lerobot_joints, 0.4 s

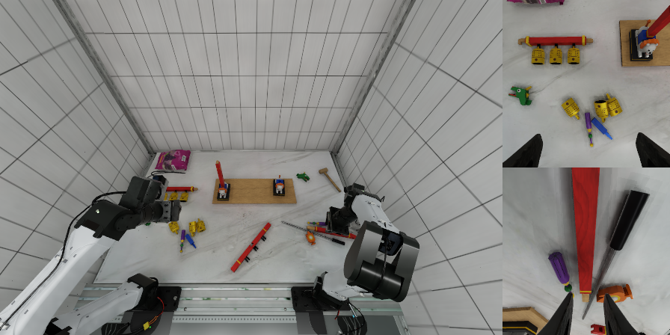R joints -26 90 57 -60 -11 76, 236 -380 56, 3 18 -98, -98 20 1, 30. L joints -20 59 64 -64 -10 -17, 245 243 215, 53 0 -85, 0 -100 0, 92. Camera -47 -62 794, 64 1 -77, 0 -100 -1
{"right_j1.pos": -25.5, "right_j2.pos": 89.8, "right_j3.pos": 57.2, "right_j4.pos": -60.1, "right_j5.pos": -10.6, "right_j6.pos": 76.2, "right_grip.pos": 32, "left_j1.pos": -20.2, "left_j2.pos": 59.1, "left_j3.pos": 64.3, "left_j4.pos": -63.7, "left_j5.pos": -10.4, "left_j6.pos": -17.3, "left_grip.pos": 100}

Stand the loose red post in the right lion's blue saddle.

{"right_j1.pos": -25.0, "right_j2.pos": 91.8, "right_j3.pos": 55.4, "right_j4.pos": -55.4, "right_j5.pos": -10.6, "right_j6.pos": 77.2, "right_grip.pos": 31, "left_j1.pos": -20.2, "left_j2.pos": 59.1, "left_j3.pos": 64.3, "left_j4.pos": -63.7, "left_j5.pos": -10.4, "left_j6.pos": -17.3, "left_grip.pos": 100}
